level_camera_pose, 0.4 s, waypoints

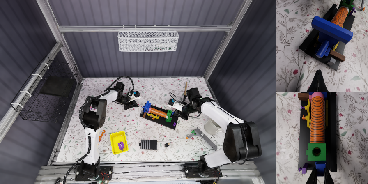R 248 769 445, -44 86 25, 39 -7 92, 15. L -8 810 530, 80 61 -1, 6 -10 -99, 0. Camera 872, 0 78 63, 100 0 0
R562692361456586525539493592015 L498702382580561499506490401000

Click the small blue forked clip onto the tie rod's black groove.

R561694360456587522540497592000 L504706384583556499498501400000
